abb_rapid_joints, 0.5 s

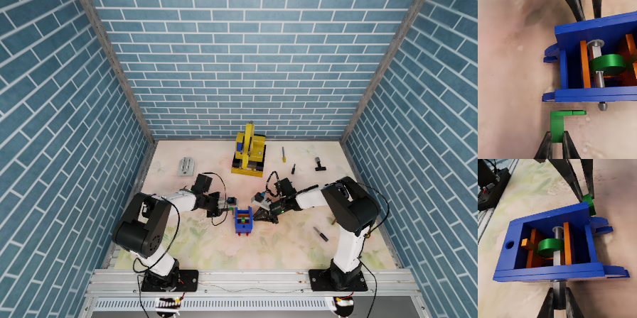R joints 29 110 46 0 -54 -40, 237 -20 32, -17 83 -52, 96 2 -29, 13. L joints -19 94 41 -12 33 67, 277 109 40, 16 -64 -75, -98 0 -21, 11. Camera -130 62 874, 64 -1 -77, 0 -100 1
T_ROB_R: MoveAbsJ [28.9,109.5,45.9,-0.4,-54.3,-40.0], vmax, fine, tool0;
T_ROB_R: g_MoveTo 12.5;
T_ROB_L: MoveAbsJ [-19.5,93.7,41.2,-11.9,33.0,66.8], vmax, fine, tool0;
T_ROB_L: g_MoveTo 11.0;

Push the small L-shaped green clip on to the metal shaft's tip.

T_ROB_R: MoveAbsJ [28.9,109.6,45.6,-0.8,-53.0,-39.4], vmax, fine, tool0;
T_ROB_R: g_MoveTo 0.5;
T_ROB_L: MoveAbsJ [-20.1,93.8,41.2,-10.8,34.5,66.1], vmax, fine, tool0;
T_ROB_L: g_MoveTo 0.0;
